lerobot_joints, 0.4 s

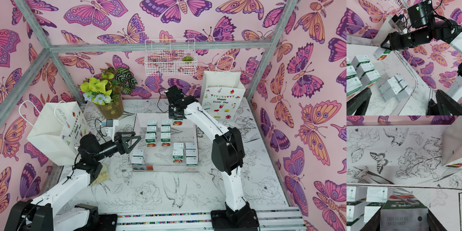R joints 30 120 112 -52 16 27, 473 -82 177, 54 1 -84, -2 -100 -2, 50. L joints -12 64 26 35 47 -37, 292 115 254, 51 -86 -5, -65 -42 64, 92. Camera -133 -40 919, 62 -1 -78, -3 -100 -1
{"right_j1.pos": 30.1, "right_j2.pos": 120.4, "right_j3.pos": 111.9, "right_j4.pos": -52.1, "right_j5.pos": 15.7, "right_j6.pos": 27.3, "right_grip.pos": 54, "left_j1.pos": -12.1, "left_j2.pos": 64.4, "left_j3.pos": 26.2, "left_j4.pos": 34.9, "left_j5.pos": 47.1, "left_j6.pos": -36.8, "left_grip.pos": 99}

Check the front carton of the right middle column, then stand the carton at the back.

{"right_j1.pos": 29.6, "right_j2.pos": 122.9, "right_j3.pos": 99.2, "right_j4.pos": -38.4, "right_j5.pos": 19.0, "right_j6.pos": 26.5, "right_grip.pos": 42, "left_j1.pos": -11.8, "left_j2.pos": 64.8, "left_j3.pos": 24.7, "left_j4.pos": 33.4, "left_j5.pos": 47.8, "left_j6.pos": -90.5, "left_grip.pos": 100}
